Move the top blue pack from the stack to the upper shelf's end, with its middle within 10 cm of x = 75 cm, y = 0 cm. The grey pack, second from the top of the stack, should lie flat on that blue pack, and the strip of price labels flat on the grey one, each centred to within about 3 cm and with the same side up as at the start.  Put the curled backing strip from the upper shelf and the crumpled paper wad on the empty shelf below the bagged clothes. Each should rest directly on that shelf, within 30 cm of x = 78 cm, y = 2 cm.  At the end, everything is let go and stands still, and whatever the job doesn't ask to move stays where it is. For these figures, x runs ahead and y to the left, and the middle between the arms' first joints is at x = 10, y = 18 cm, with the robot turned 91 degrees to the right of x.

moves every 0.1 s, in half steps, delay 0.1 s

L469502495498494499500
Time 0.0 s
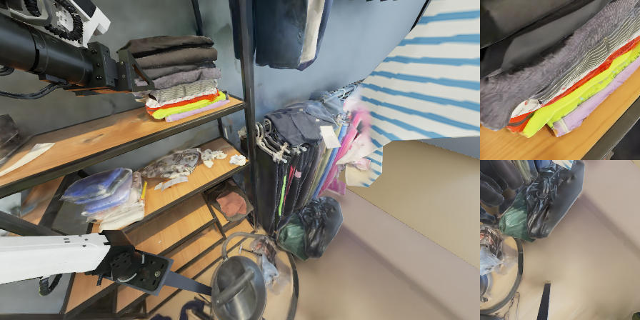C542 R630544293510588546598500479094 L436513339515553583598499482094

L441504490499490497500
L415506484497486496500
L431502479499492497500
L438500471501494498482
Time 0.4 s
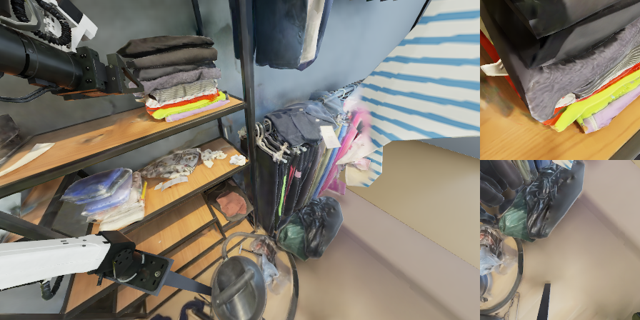C542 R630544293510588546598500479094 L425514339508554584600497492094

L441506470500494500482
L428512471497488501490
L426510465499486502500
L430510461499488502500
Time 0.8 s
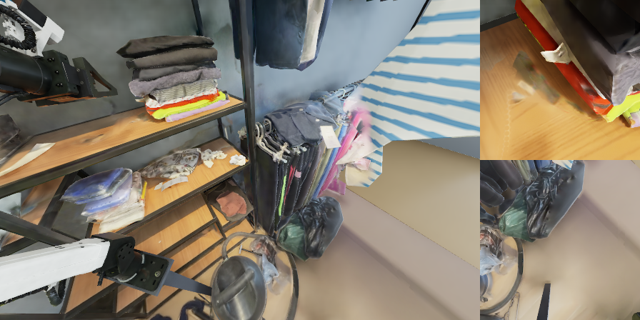C542 R630544293510588546598500479094 L412514335499553585600496503076

L443512462498492504500
L445510461500490504500
L446512459500488504500
L457512465498492504500
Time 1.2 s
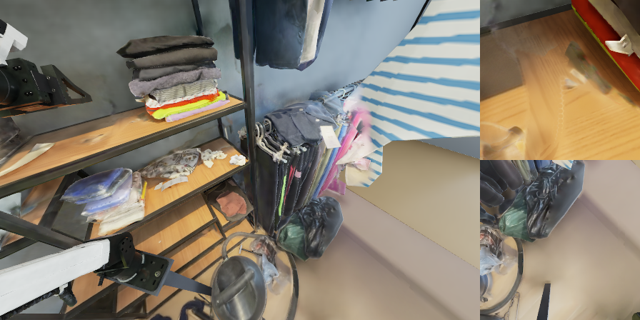C542 R630544293510588546598500479094 L399516330487553584598496517076

L456510462500490504500
L455510459500488504500
L468510465500492504500
L470512464500490504500
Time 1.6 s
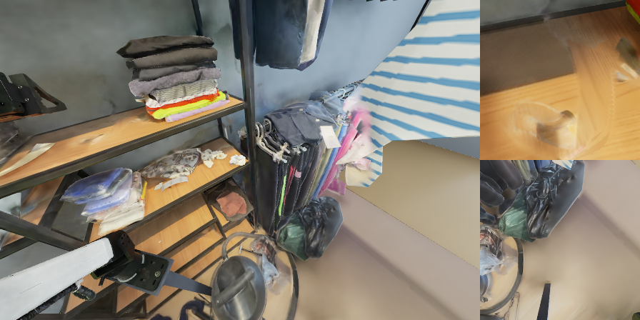C542 R630544293510588546598500479094 L389516323475552582595498530076

L466516460500488504500
L471512467501490503500
L472512465501488503500
L473512463503488504500
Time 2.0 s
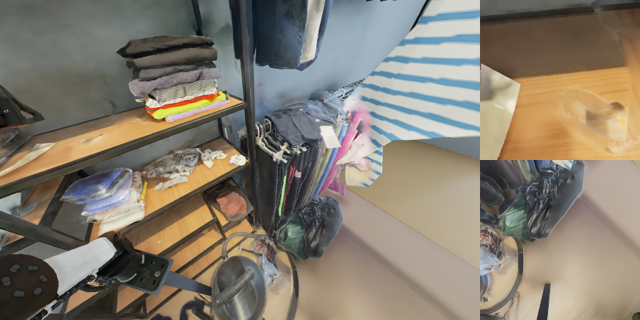C542 R630544293510588546598500479094 L378519316462552576589499545076

L479512468501490503500
L479512464502490505500
L478512463502490505500
L480512467503490504500
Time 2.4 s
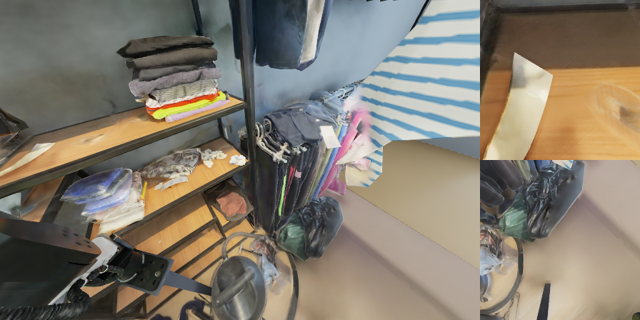C542 R630544293510588546598500479094 L371521309451551571582500557076

L486512469505492504500
L490510473505494504500
L483510466505490504500
L490508473505494504500
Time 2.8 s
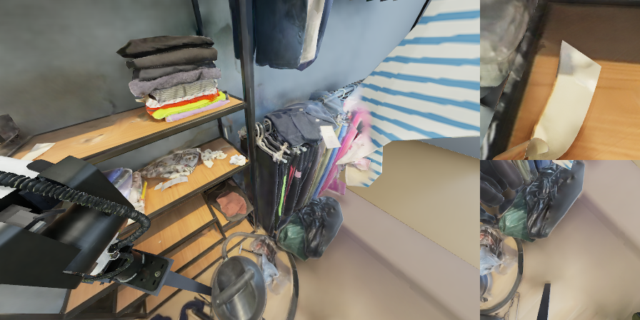C542 R630544293510588546598500479094 L365523301441550564573500568076

L495508482505498503500
L501508489505500503500
L503506493505502503500
L504504495505502503500
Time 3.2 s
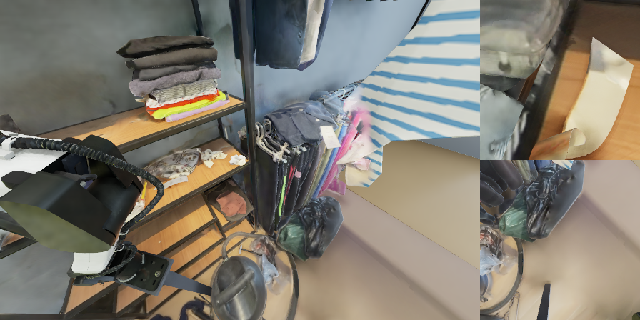C542 R630544293510588546598500479094 L361525295436549559568500573076

L504502495505502503500
L506502496505502503500
L504502495
L505502498504504502500
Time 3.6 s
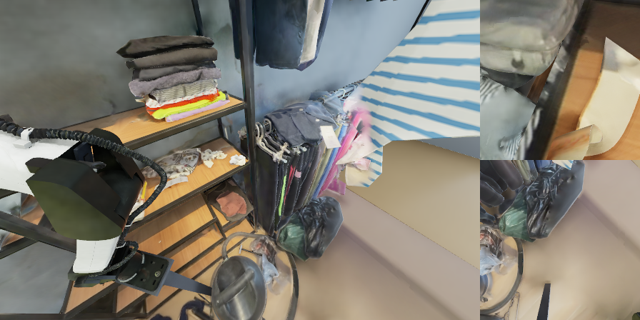C542 R630544293510588546598500479094 L360525293433547557565500576076

L509502504504506500500
L511504510504506500500
L511504510505506498500
L509504509504506497500
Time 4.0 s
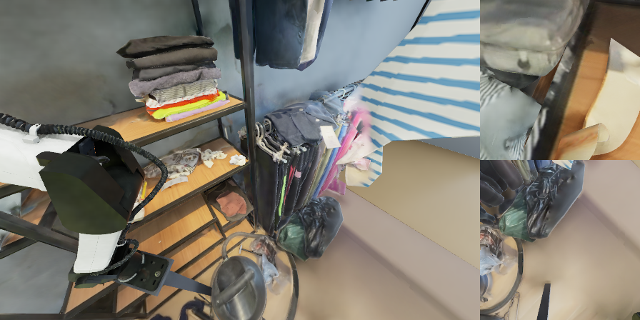C542 R630544293510588546598500479094 L359525292432546557565501576076

L511500510504506500500
L509500509
L506500505
L505500503
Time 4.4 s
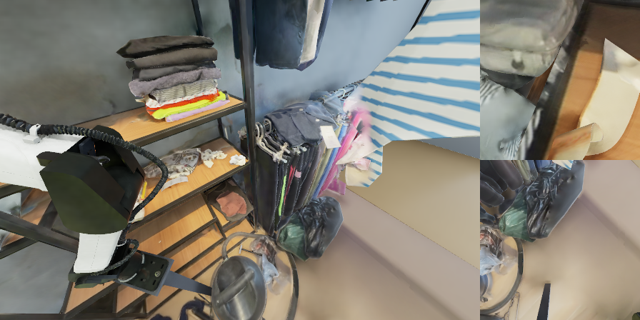C542 R630544293510588546598500479094 L360525293434546559566500575076

hold
hold
hold
hold
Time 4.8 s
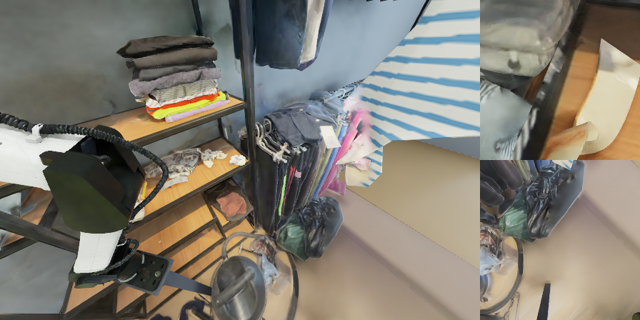C542 R630544293510588546598500479094 L361525293434546560567499574076

hold
L491512509500512500500
L483524518500526500500
L476534524500536500500
L469536528502542501500
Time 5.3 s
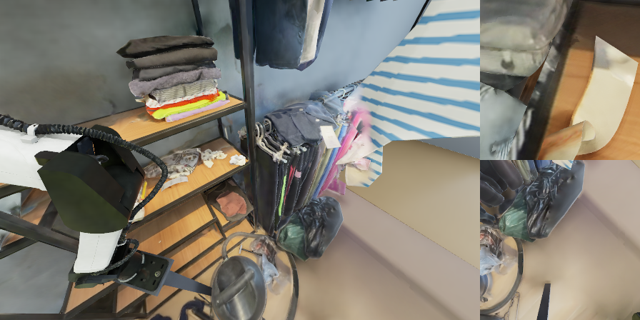C542 R630544293510588546598500479094 L360527294438546563571499571076

L478524523501534503500
L486520525502532505500
L493516523501530507500
L495520524502530505500
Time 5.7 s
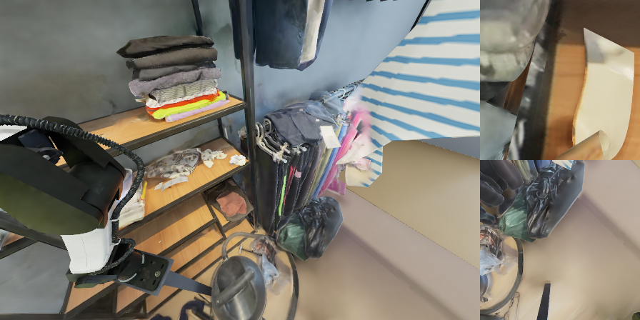C542 R630544293510588546598500479094 L356532296449546572581497559076

L498512519502524505500
L497516516502520501500
L499516517503520499500
L500518518502520496500
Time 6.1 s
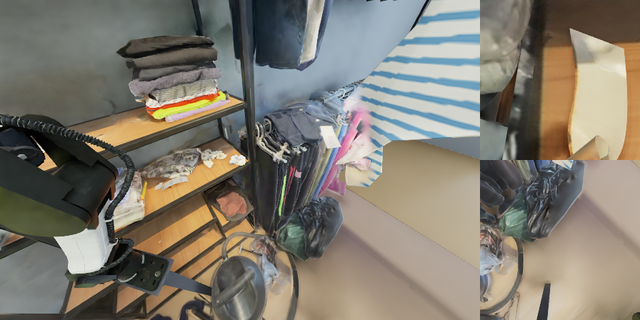C542 R630544293510588546598500479094 L355534298454545577586501551076

L500520518503522495500
L500522518503520495500
L503516517504516495500
L505510513504512495495
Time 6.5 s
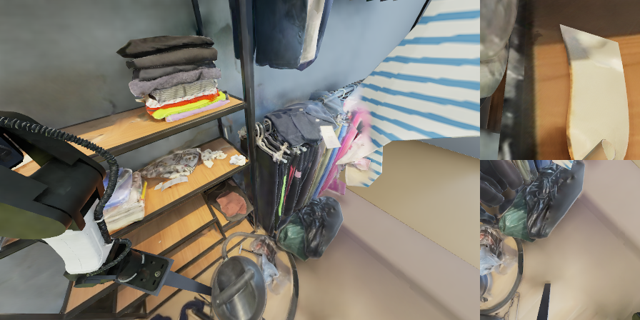C542 R630544293510588546598500479094 L354537299461545580590500544076

L508504511504508497495
L507502510504506497494
L505502509503506495494
L505504509503506495494
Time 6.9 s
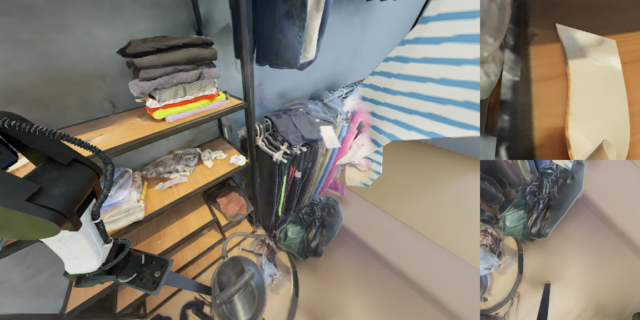C542 R630544293510588546598500479094 L354537300462545581591502542068

L503504508503504495494
L502502505502502496494
L503500504501500498494
L502500501501500498494
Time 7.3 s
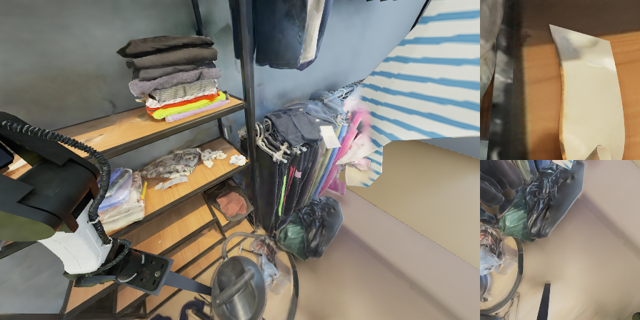C542 R630544293510588546598500479094 L354538301465545582592500540060

L500500500501500498494
L500500500501500498494
L500500500501498498494
L498500499501498498494
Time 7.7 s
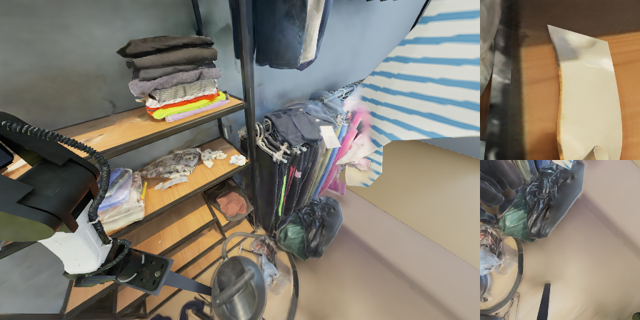C542 R630544293510588546598500479094 L354538301465545582592499539051

L498500499500500500494
L500500500500500500494
L498500499500500500494
L498500499500500500494
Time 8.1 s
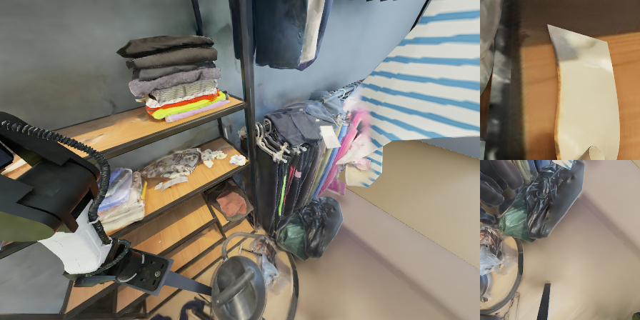C542 R630544293510588546598500479094 L354538301465545582592499539042

L498500499500500500494
L500500500500500500494
L500500500500500500494
L500498500500500500494
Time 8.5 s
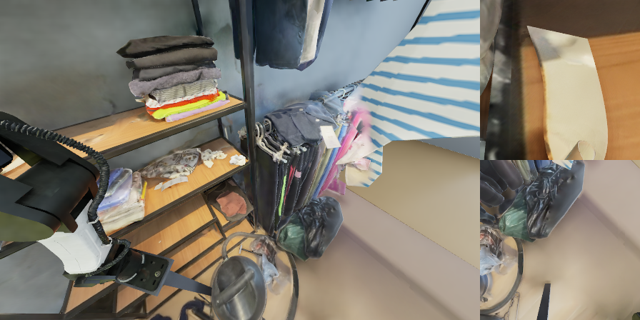C542 R630544293510588546598500479094 L354538301465545583592499539034

L500498500500500500494
L500500500500500500494
L500500500500500500494
L501498498500500500494
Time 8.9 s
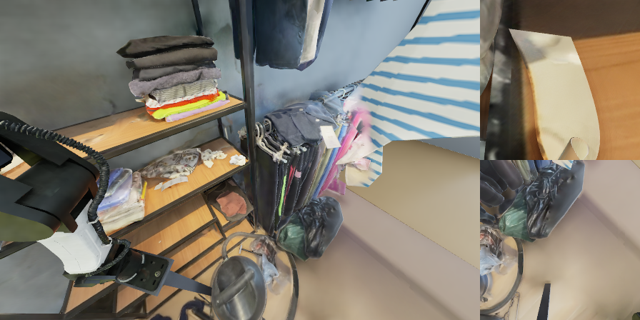C542 R630544293510588546598500479094 L354538301465544583592499539028

L501500498500500500495
L500498500500500500507
hold
hold
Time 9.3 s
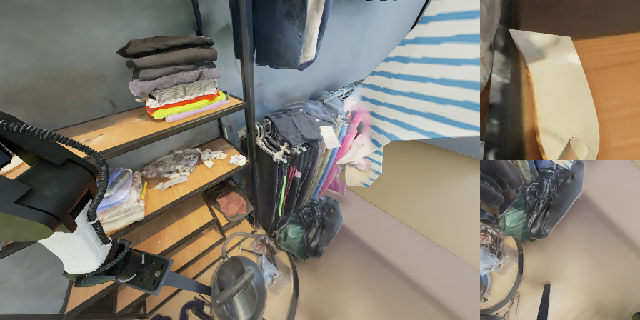C542 R630544293510588546598500479094 L354538301466544583592498539027

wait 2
L517480510499498502500
L536458521501496503500
L559450534498498504500
L571446537494498504500
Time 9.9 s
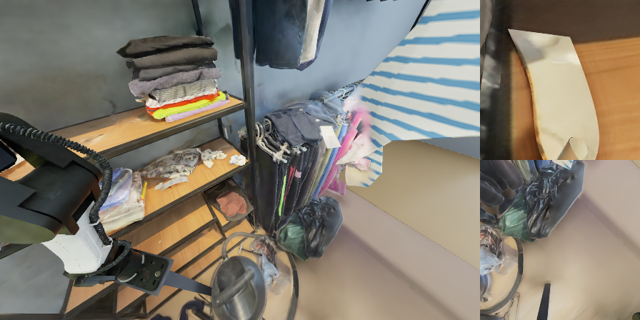C542 R630544293510588546598500479094 L357536304467544584592497538027

L564458532490498502500
L558470527490498498500
L558480523489498495500
L562480522490500498500
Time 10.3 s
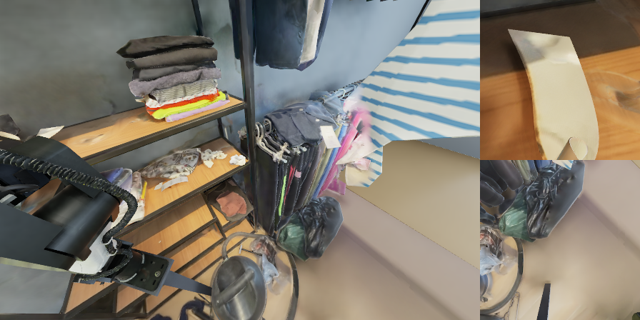C542 R630544293510588546598500479094 L372529311473545585595499531027

L538484509491494500500
L537484502494494499500
L542482500494494499500
L556482504496500500500
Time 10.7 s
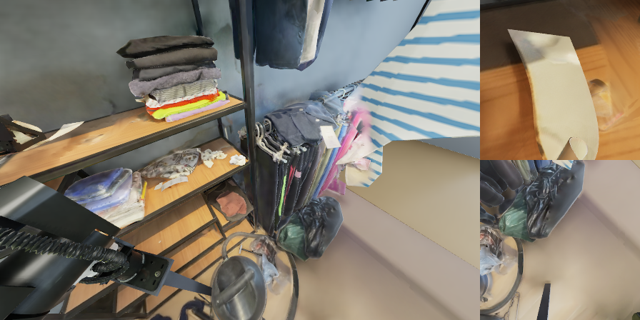C542 R630544293510588546598500479094 L381527315479548585596496526027

L568478496498502499500
L564478486499500497500
L547480484499496497500
L544482476500498496500
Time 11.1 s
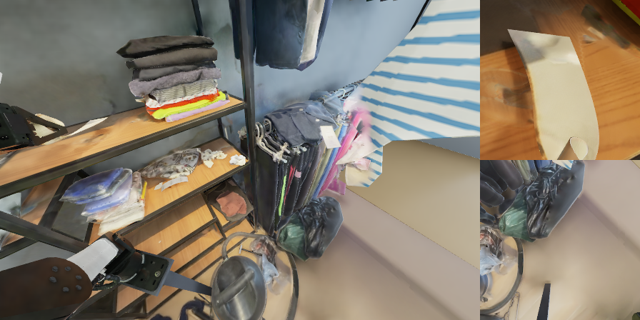C542 R630544293510588546598500479094 L397526316493551586599491513027

L539482472502496496500
L536480470504498497500
L526482477
L513482477505494503500
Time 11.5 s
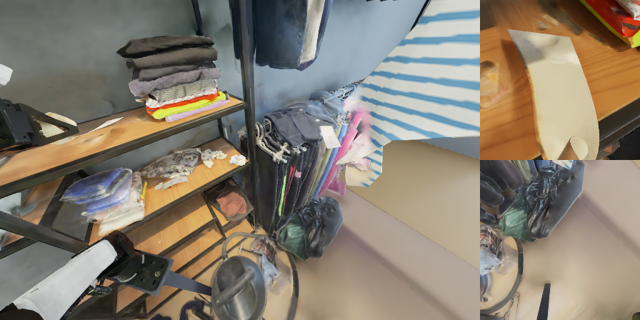C542 R630544293510588546598500479094 L407525313504553585599485505027

L506482478505494503500
L508480477507496503500
L507478479509498504500
L508480482509500504500
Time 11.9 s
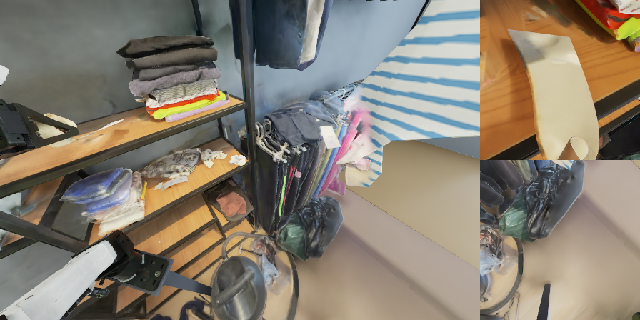C542 R630544293510588546598500479094 L409525311506553584598482505027

L506480483509500504500
L498480486508496506500
L491478487511492505500
L482474492513486506500
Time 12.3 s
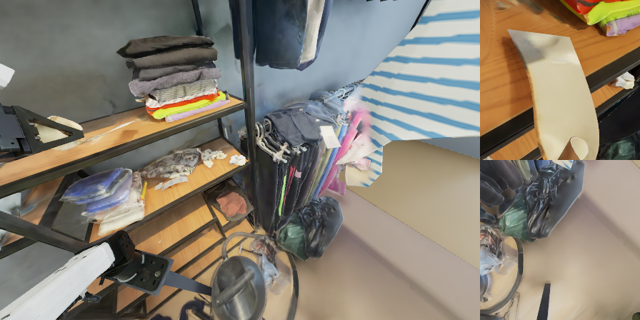C542 R630544293510588546598500479094 L415526308515555582598479496027

L477472498516484508500
L471470504518480508500
L472468509518482508500
L475468511518486508500
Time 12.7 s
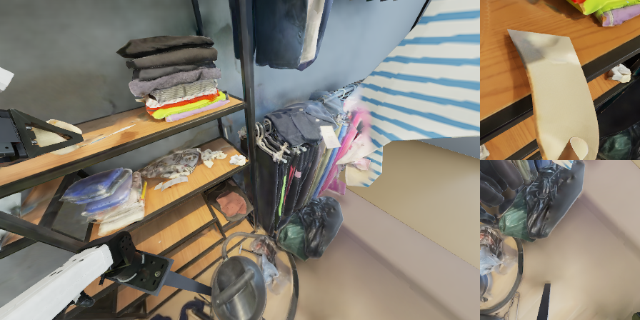C542 R630544293510588546598500479094 L416527306516556581597478496027

L478468510517486510500
L480468510518488508500
L487470509516492508500
L494476508512500508500
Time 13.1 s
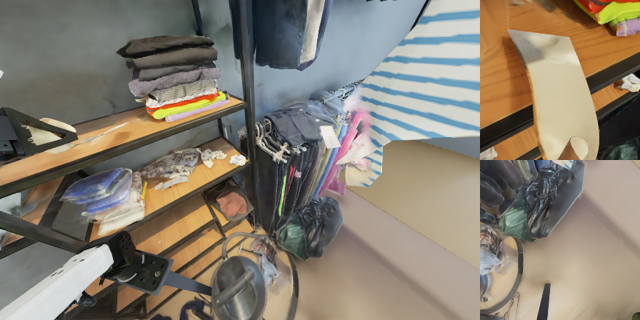C542 R630544293510588546598500479094 L413525306510554584598479502027

L497484505508502506500
L500492504505502504500
hold
hold
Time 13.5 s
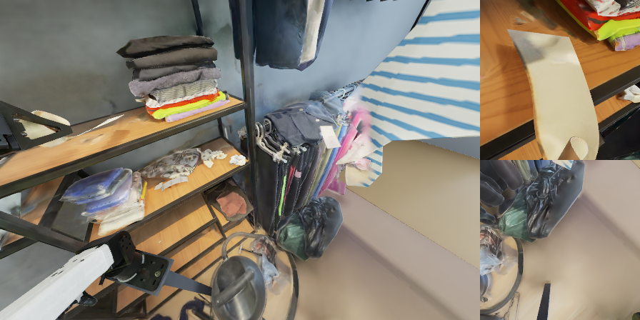C542 R630544293510588546598500479094 L413522307508550586598482502027

L504502500
L509502500499506497500
L507502499
L505502498
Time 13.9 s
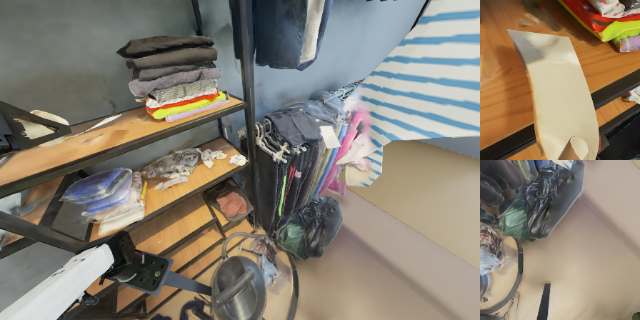C542 R630544293510588546598500479094 L412522307507550586599483502027

hold
L493502501499494497500
L491502500498494499500
L493502501
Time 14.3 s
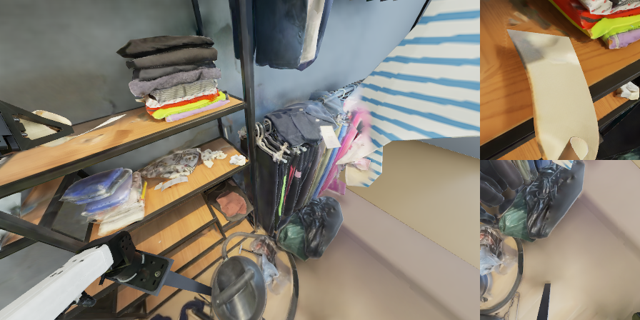C542 R630544293510588546598500479094 L414522307510550586598482499027

L496502500
L495502502
L497500501
hold
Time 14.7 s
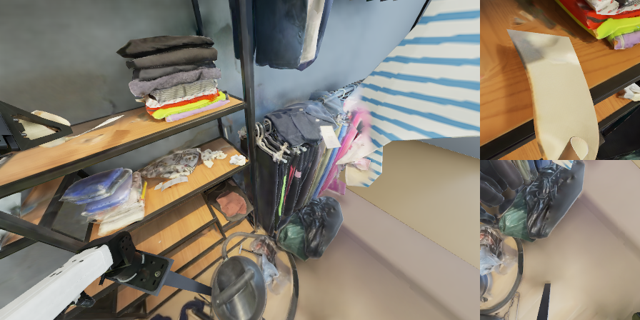C542 R630544293510588546598500479094 L413522307509550586598482501027

L521496479501512494500
L542492458501524487500
L551484442502536481500
L546480435499536478500
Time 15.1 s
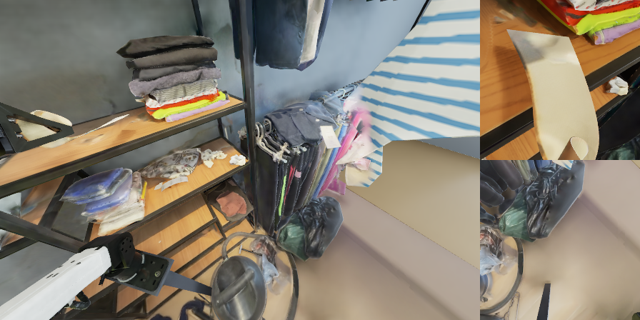C542 R630544293510588546598500479094 L417521304519548586597479490027

L542488442491540476500
L532494455486534478500
L533502471482534481500
L540504481482536483500
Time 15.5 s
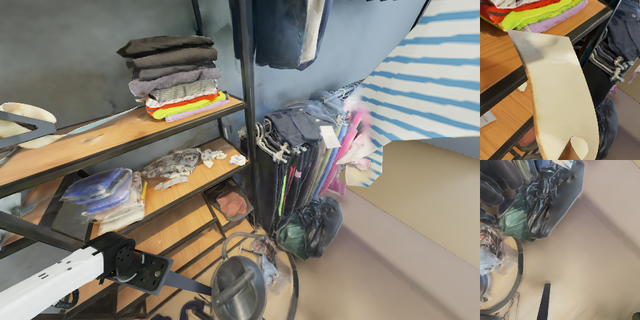C542 R630544293510588546598500479094 L426516296548543577588468464027

L554516497479536488500
L568524510479534493500
L577546525476524500500
L580562531474518508500
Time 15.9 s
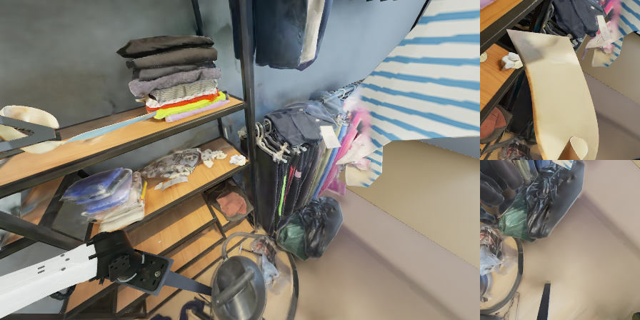C542 R630544293510588546598500479094 L433517292567543561575459447027

L580566528476514509500
L570568524482506511500
L558574532484492515500
L554578532486488516500
